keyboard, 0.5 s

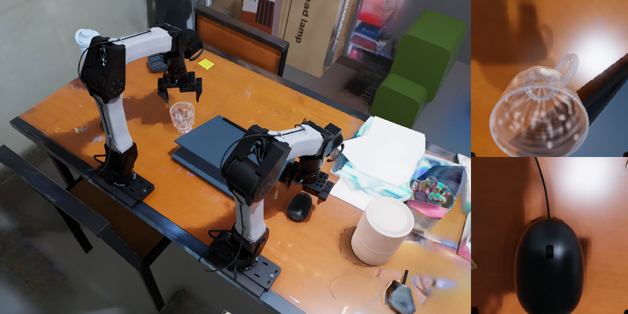R 196 941 634, 1 100 1, 87 -1 -50, 95. L -177 881 969, 3 100 2, 100 -3 7, 95. Camera 1014, 0 77 63, 100 0 0

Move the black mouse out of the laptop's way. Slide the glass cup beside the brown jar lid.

-
